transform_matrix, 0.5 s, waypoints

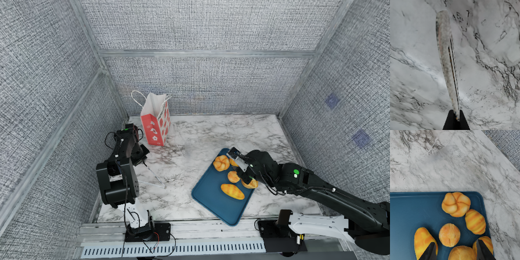R 211 -92 253, 64 34 -69, 68 -67 31, 39. L 314 366 99, 3 -4 -100, 70 -71 5, 5. Camera -116 104 881, 64 -2 -77, -3 -100 1
right matrix: 0.354 0.680 0.642 0.211 0.664 -0.666 0.339 -0.092 0.658 0.306 -0.688 0.253; gripper: 0.039
left matrix: 0.712 0.702 0.032 0.314 0.702 -0.711 -0.035 0.366 -0.002 0.047 -0.999 0.099; gripper: 0.005

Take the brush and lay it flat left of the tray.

right matrix: 0.359 0.682 0.637 0.211 0.666 -0.665 0.337 -0.092 0.654 0.303 -0.693 0.254; gripper: 0.040
left matrix: 0.744 0.668 -0.020 0.304 0.668 -0.744 -0.001 0.376 -0.016 -0.013 -1.000 0.047; gripper: 0.000
